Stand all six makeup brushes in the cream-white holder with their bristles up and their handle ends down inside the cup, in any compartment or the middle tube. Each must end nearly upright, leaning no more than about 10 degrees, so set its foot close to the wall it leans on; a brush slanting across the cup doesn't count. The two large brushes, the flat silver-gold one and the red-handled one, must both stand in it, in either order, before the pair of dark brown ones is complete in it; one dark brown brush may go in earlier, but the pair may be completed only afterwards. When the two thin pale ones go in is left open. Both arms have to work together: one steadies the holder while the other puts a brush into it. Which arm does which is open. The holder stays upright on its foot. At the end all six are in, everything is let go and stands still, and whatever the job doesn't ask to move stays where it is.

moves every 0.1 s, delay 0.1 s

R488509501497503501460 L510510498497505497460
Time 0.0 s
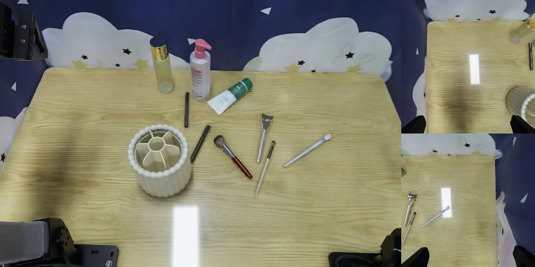C559 R603580332502588547600499498092 L427580337503589546600498497092

R476517502494506502460 L520520495494510494460
R475518502494506502460 L521520495494510494473
R475519503494509502468 L526520495495514492493
R476521504494513502478 L529520495495516491500
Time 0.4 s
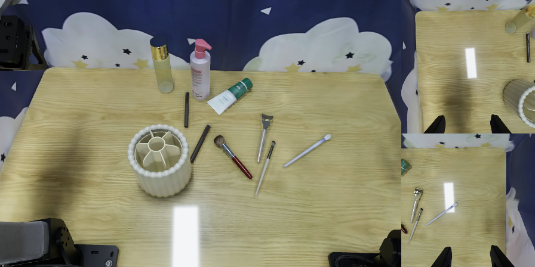C559 R594585332500591541600502497028 L431587336509592538599494492047

R479519504494512502493 L527517495496515491500
R477521504493512502500 L529517496496516491500
R476522504493514502500 L531518496496517490500
R477520503494512501500 L529517496496515491500
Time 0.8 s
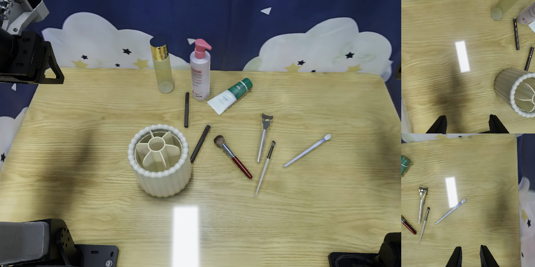C559 R585591333500594534599504490022 L438594334520593529597485481047

R475522502493512501500 L529519496495515490500
R474523502492513500500 L530519497495516490500
R475522502493512500500 L528518497495515490500
R473525501492512500500 L529519496494516489500
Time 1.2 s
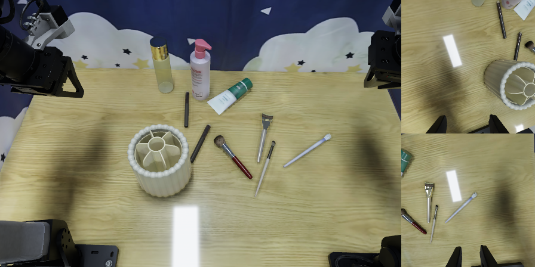C559 R576597333500596527599505484022 L444600332529594520593478472047

R473526500491512500500 L529519496494516489500
R472525499491511500500 L529518495495515489500
R472529499491510500500 L529518494494515489500
R472531498491510500500 L529517493495515489500
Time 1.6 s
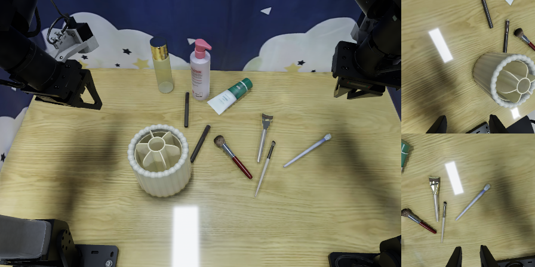C559 R566605334500598518597504476022 L450607331537592509587469463047

R470533497491510500500 L529518493494515489500
R478525497493508500500 L523512494496511490500
R478527496493508501500 L523512495495511490500
R477530495493507502500 L524512494495512490500
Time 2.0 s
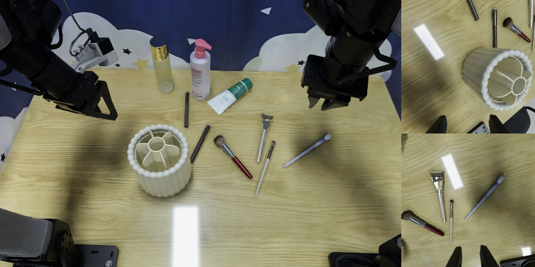C559 R558613335501599511595502469022 L456613330543590499581461456047

R472537494492507502500 L527516492493514489500
R476531494493505501500 L523513491494511490500
R479531495494505501500 L516505493497507492500
R482528496495505501500 L511499495499504493500
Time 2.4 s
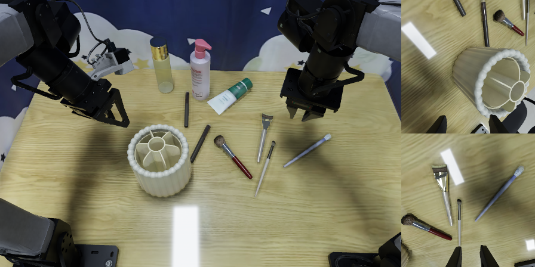C559 R551623335500600506594502465022 L461618329547587490574454451047

R483530495495504501500 L509496496499503494500
R485529494495503501500 L508497495499503495500
R487524494495503501500 L507497494498503495500
R490517494496502500500 L507497494498503495500
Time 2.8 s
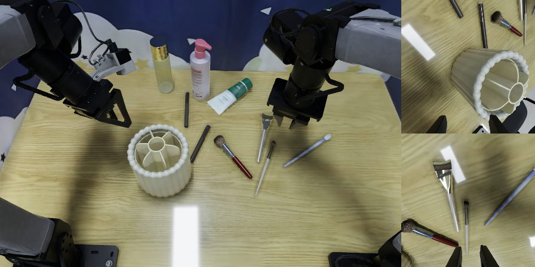C559 R547631335499600504592502462022 L462618329549587490572453449047

R493515494496502500500 L506498494498503496500
R496515493496501499500 L504499495498502497500
R499516492496501499500 L502500495497501499500
R499516492496500499500 L500500495
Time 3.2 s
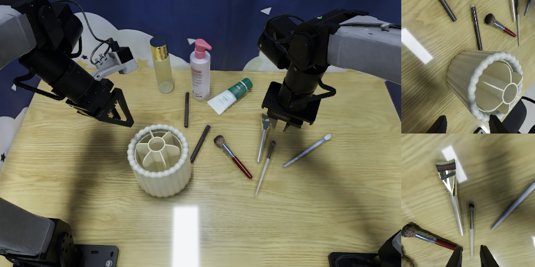C559 R545634336498600504592503461022 L463617329552585490570451447047

R499516492496500499500 L500501496
R499515492496500499500 L499500497
R499513492496500498500 L499500498
R500510492496500498500
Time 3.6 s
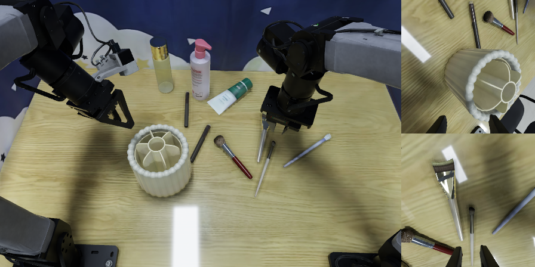C559 R545637336498600504592503461022 L464618328552585488569450448047

R500508492496500498500
R500507491496500499500
R500507490495500499500
R500507490495500498500
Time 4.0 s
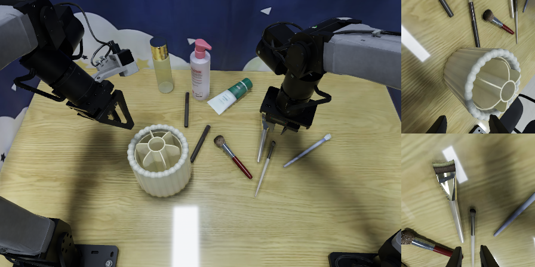C559 R545637336498600505592503461022 L464618328552584487569450449047

R500505491496500498500
R501504492496500498500
R502501494497500499500
R503501495
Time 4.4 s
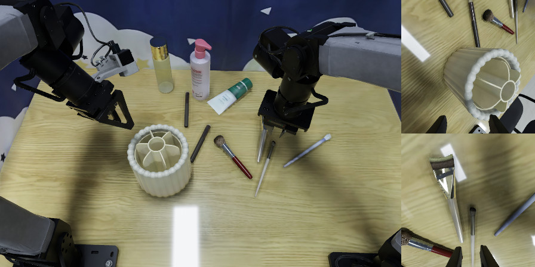C559 R544639335499600503592502461022 L464618328552584487569450449047

R503500496
R503500497
R502500498
hold
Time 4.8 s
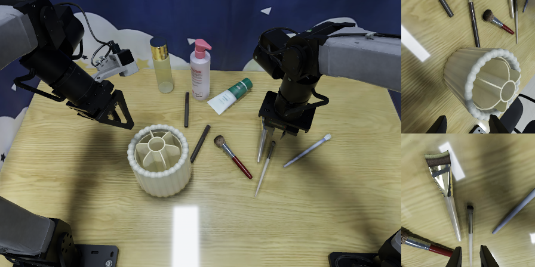C559 R545639334499600501592501461022 L464618328552584487569450449047

hold
hold
hold
R495511507503500502500 L504506500
R491521513506500503500 L508512499
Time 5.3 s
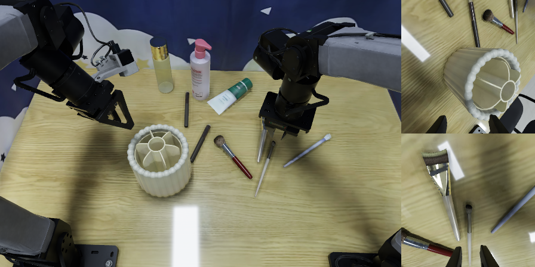C559 R545639333500600500592500461021 L464618328552584487569450449047

R490521514506500504500 L508512499
R490521515506500504500 L509515500
R491518514507500504500 L508514504503499500500
R493518511506500503500 L509515504503499500500
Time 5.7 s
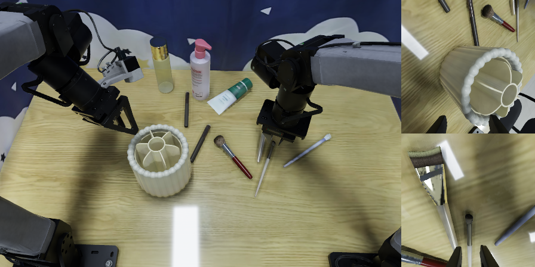C559 R545647334500600501592501461021 L466622326551584484569449449047

R494518509504499503500 L508514504504499499500
R494514510504499503500 L508512505504499499500
R494511509504499503500 L507510505504499499500
R495508509504499502500 L507507506504499499500
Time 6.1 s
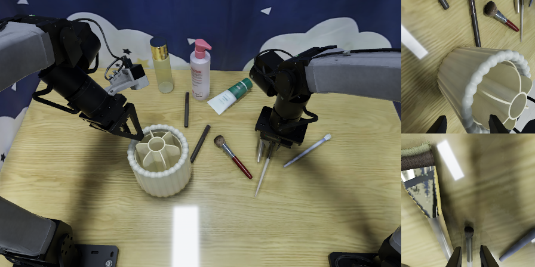C559 R545652333500600500592500461021 L468625325551585484569449449047

R496507507503499502500 L505505505504499499500
R497507505503499501500 L504505504503499499500
R499507503502499501500 L504504504503499499500
R499506503502499500500 L504503503503499499500
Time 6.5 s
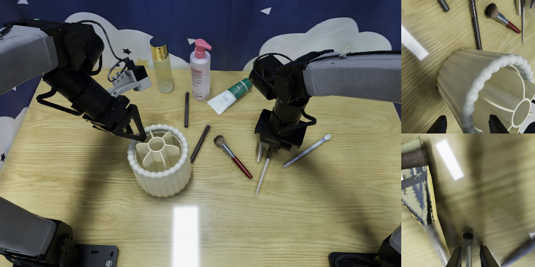C559 R545654332500600499592499461021 L469626326551585485570449449047

R497504505 L504503503503499499500
R496503506 L503502503
R496503506 L503502503503500499500
R496503506 L502501503503500499500
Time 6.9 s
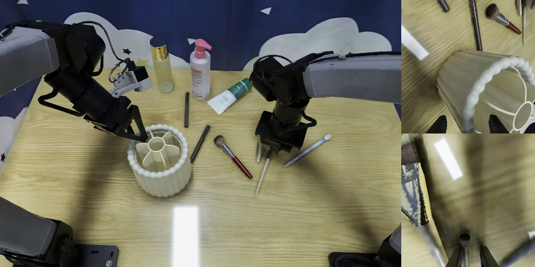C559 R545654332501600499592499461021 L469627326551585485570449450047

R496503506 L502501503503500499500
R497503505 L502500502
R497503504 L502499502
R497503504 L501498501
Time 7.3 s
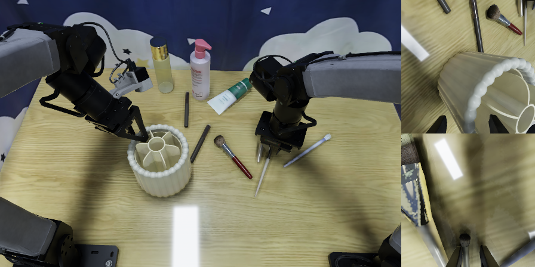C559 R545654332501600499592499461021 L469628326551585486570450449047

R497503504 L501498501
R497503504 L500498500
R497503504 L500498500
R498503504 L500498499
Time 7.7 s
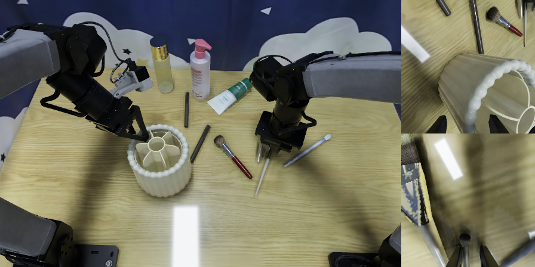C559 R545654332501600499592499461021 L469628327552585488570450449047

R497503504
R497503504
R498503504
R497503504
R497503504502500501495 L500500499499500500495
R497503504502500501495 L500500499499500500495
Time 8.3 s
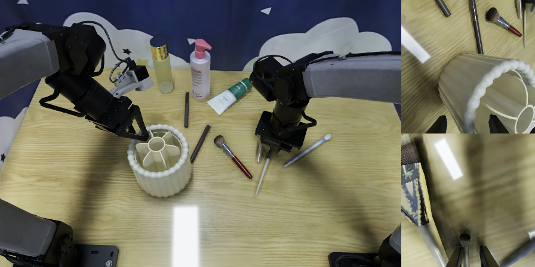C559 R545654332500600499592499461019 L469627327552585488570450448045

R498503504501500501492 L500500499499500500492
R499502503501500501492 L500500499499500500492
R499502503501500501494 L500500499499500500492
R498503504501500501495 L500500499499500500492
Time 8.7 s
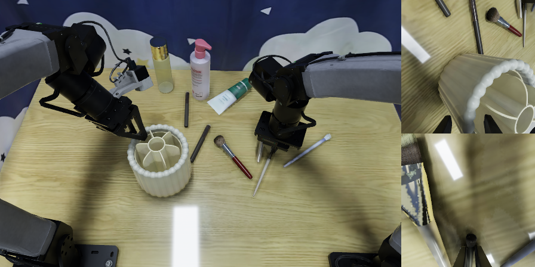C559 R545654332501600499592499461010 L469627327552585488570450448035

R498503504501500502495 L500500499500500500492
R497502504501500502495 L500500499500500500492
R497503504501500502495 L500500499500500500492
R497502504501500502495 L500500500500500500492
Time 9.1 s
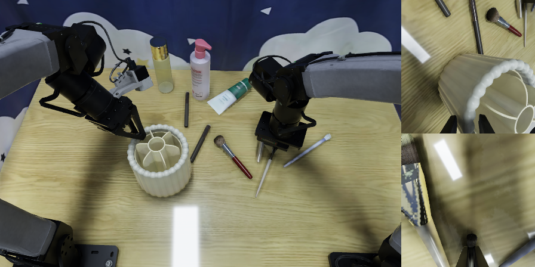C559 R545654332502600499592498461007 L469627327552585488570450448025

R497503504501500502506 L500500500500500500495
R497502504 L500500500500500500495
R497494504 L500501500500500500506
R497485504
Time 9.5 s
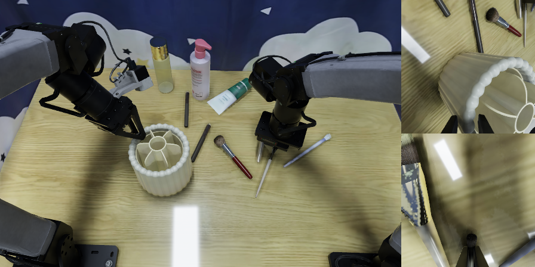C559 R545654332501600499592498461007 L469627327552585488570450448024

R497472504
R497458504 L500502500
R494447503508496502500 L500502500
R494441497514491501500 L500502500
R492438492519487500500 L500502500
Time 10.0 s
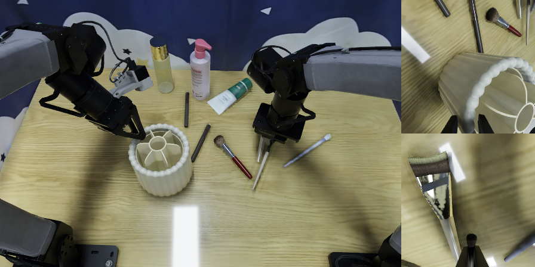C559 R543649335499600504593502462007 L469627327552585488570450448024

R492437493522485499500 L500502500
R494444493522486497500 L500502500
R494450495523486496500 L500502500
R491451497525486497500
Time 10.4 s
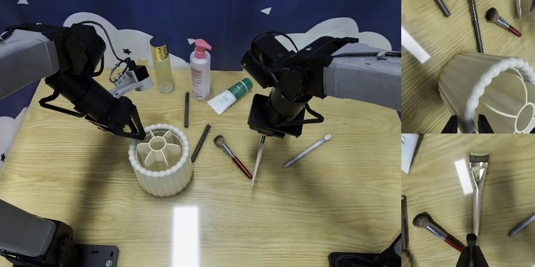C559 R536633332494597523597511478007 L469627327552585488570450448024

R488449499526486498500
R484446502528487499500
R482445504529487500500
R481445504529487501500
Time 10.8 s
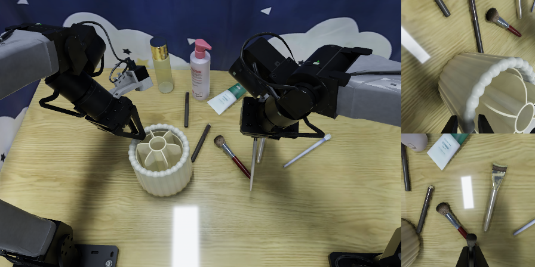C559 R528622329490590543599511499007 L469627327552585488570450448024

R481444504530487502500
R480443505530488503500
R479442505530487504500
R477441506530487505500
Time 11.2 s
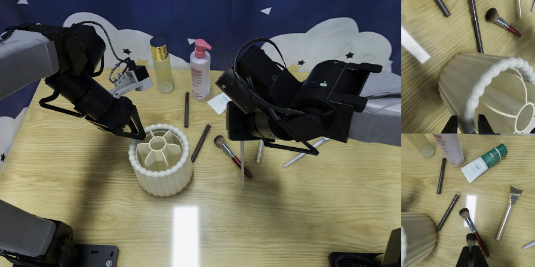C559 R519613327480578560598510519007 L469627327552585488570450448024

R477440506530487505500
R477438505530487507500
R477437505530486508500
R478437505530486509500
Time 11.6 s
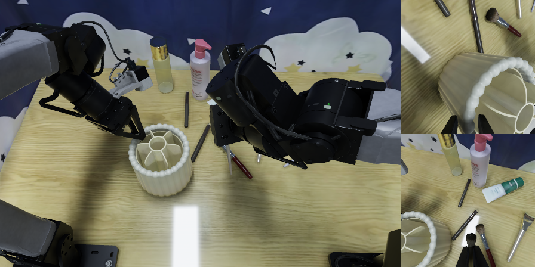C559 R510605326467563571593506537007 L469627327552585488570450448024

R477435505530486511500
R478435505530485512500
R479434504529485514500
R479432503528483516500
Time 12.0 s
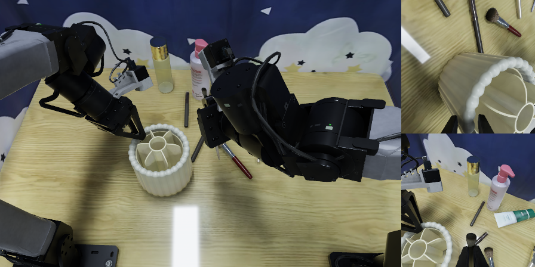C559 R502598327454545576585499552007 L470627327552585488570450448024

R478431501527481518500
R477431501525479519500
R477431501524478520500
R472432500521476521500
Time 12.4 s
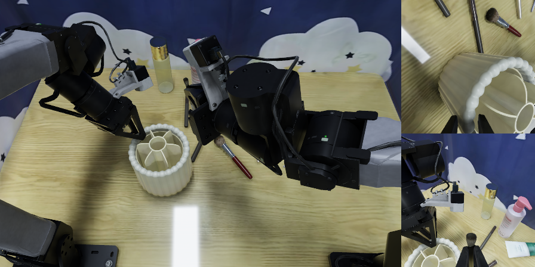C559 R495592327438530573576497565007 L470627327552585488570450448024

R468438497519475520500
R474451495514480515500
R475458493511481514500
R477456492510482514500
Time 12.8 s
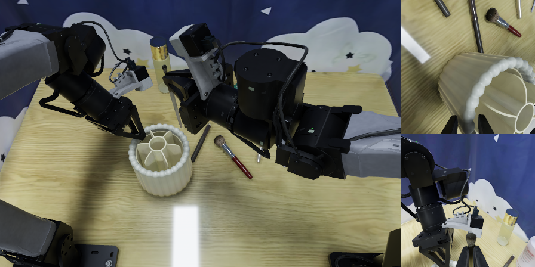C559 R486587327421516560560498580007 L470627327552585488570450448024

R478454493510483515500
R483454494509487514500
R491456496509491513500
R497458498509495512500
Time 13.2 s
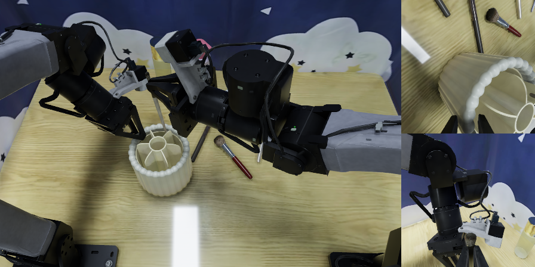C559 R481588325414513550550500586007 L470627327552585488570450448024

R500462500509497511500
R502467501508498510500
R503473502507499509500
R504478502506499507500
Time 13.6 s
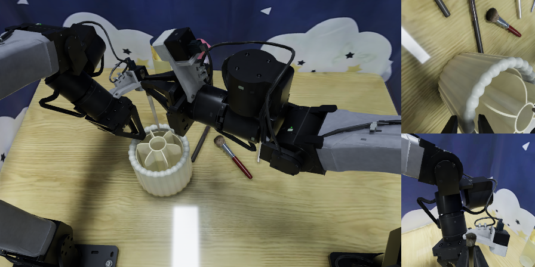C559 R479586325412508548548500588007 L470627327552585488570450448024

R504482502506499506500
R504481502505499506500
R505478502506499506500
R505476502506499506500
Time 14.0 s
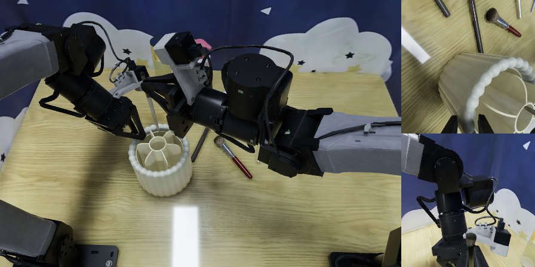C559 R479587325412507548548500588007 L470627327552585488570450448024

R505475502506500506500
R505475501505500506500
R505476501505500506500
R504477501505500505500
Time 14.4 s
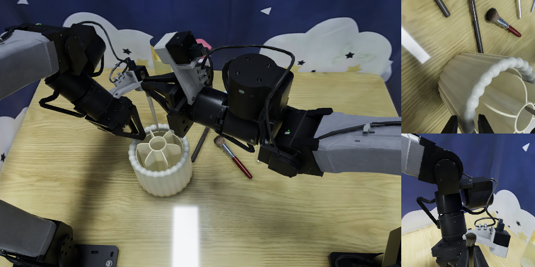C559 R479586325412506548548500588007 L470627327552585488570450448024

R504480500504500505500
R503483499503499504500
R503485498502499503500
R502488498
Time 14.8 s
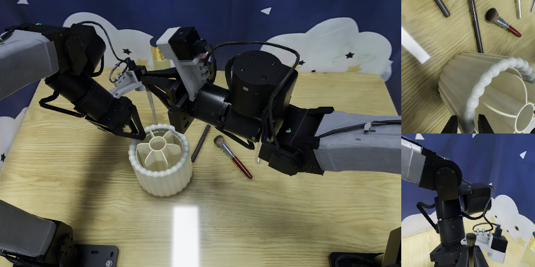C559 R480584326412502547547498588007 L470627327552585488570450448024

R501491498
R500495499
hold
hold
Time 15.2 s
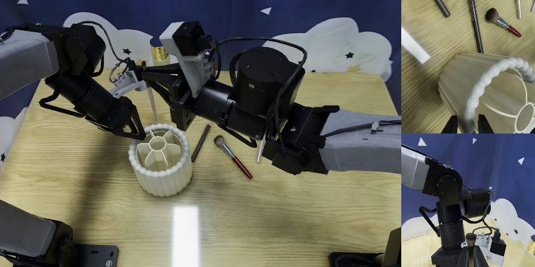C559 R480582325412500547547498588007 L470627327552585488569450448024

hold
R500500500
R502501500500500499500
R502506500
R501512500
R501525500
R501537501
R504552502498500499500
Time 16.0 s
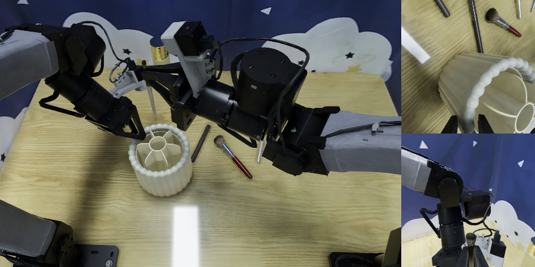C559 R481582325412498547547498588007 L470627327552585488569450448024

R505561505498500500500
R506558505
R506552504498501501500
R505540502499500503500
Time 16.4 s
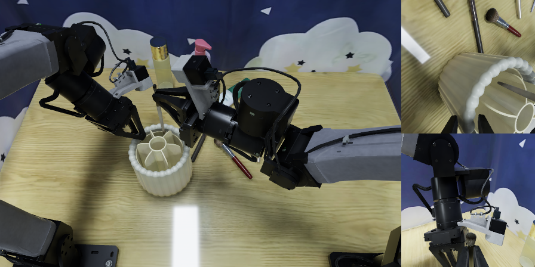C559 R483598326412500547547498588007 L470627327552585488569450448024

R504536501499500503500
R504535502498500502500
R504530501497500501500
R504528500497500501500
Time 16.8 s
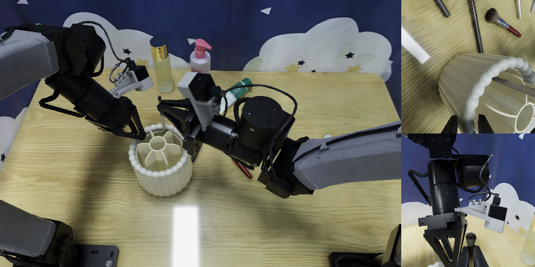C559 R483603326412496547547497588007 L470627327552585488569450448024

R503528500496500500500
R503531500496500499500
R503532500495500498500
R503532500495500498500
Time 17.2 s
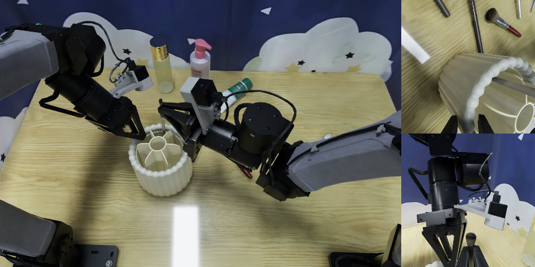C559 R483605326412493547547497588007 L470627327552585488569450448024

R503532500495500497500
R503531499494500497500
R504530499494500497500
R504527499494500497500
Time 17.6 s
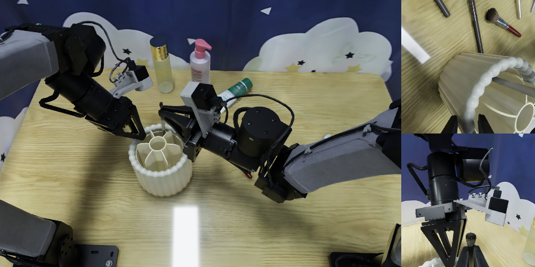C559 R483607326412493547547497588007 L470627327552585488569450448024

R504527499494500497500
R504526500494500497500
R503527500494501496500
R503528500494501496500
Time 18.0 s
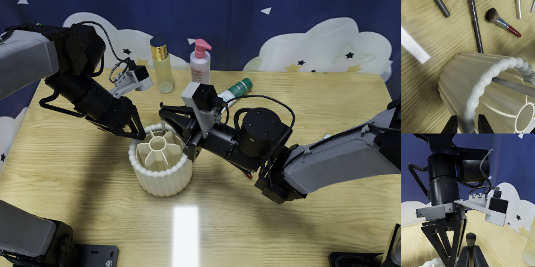C559 R483608326412492547547497588007 L470627327552585488569450448024

R503524500494501496500
R502514500496501498500
R501503501
hold
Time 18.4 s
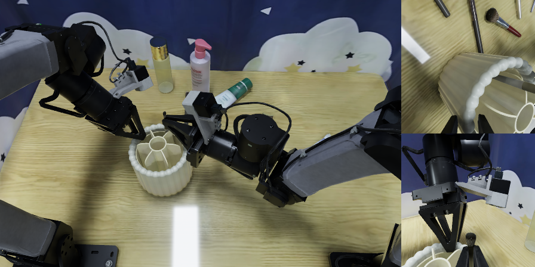C559 R484614326412498547547500588007 L470627327552585488569450448024

hold
hold
hold
R500500501501500500521
R500500501501500500520
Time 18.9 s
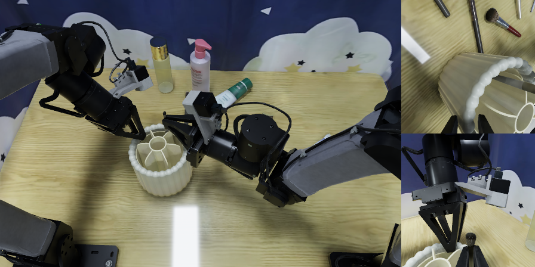C559 R484614326412498547547501588014 L470627327552585488569450448024

R500500501501500500513
hold
R500498500
hold
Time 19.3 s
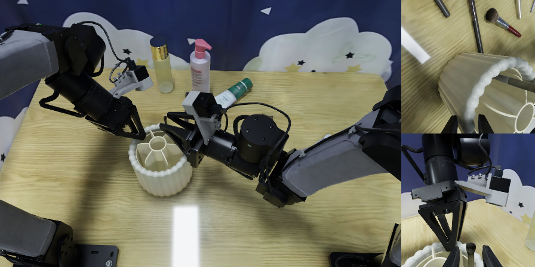C559 R484615326412498547547501588026 L470627327552585488569450448024

R506496498
R511494495
R521487489
R528475484
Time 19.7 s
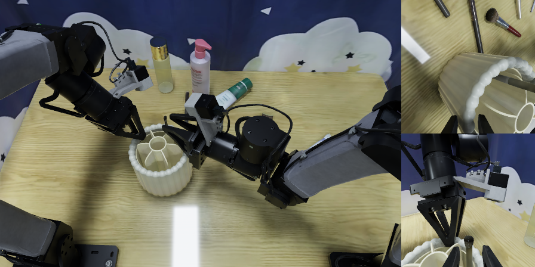C559 R486616325412500547547501588026 L470627327552585488569450448024

R531468488495503502500
R530474494488507501500
R529489501480510498500
R530504506474513495500
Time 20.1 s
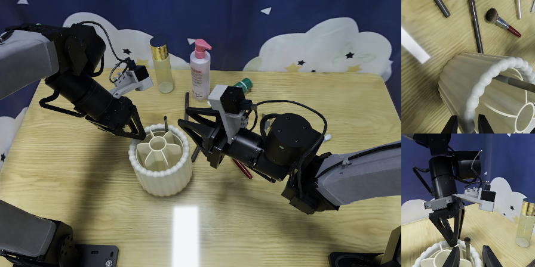C559 R496603322414496551551507586026 L470627327552585488569450448024

R532513509471514494500
R534516509469515493500
R535515508469515494500
R534510507470515495500
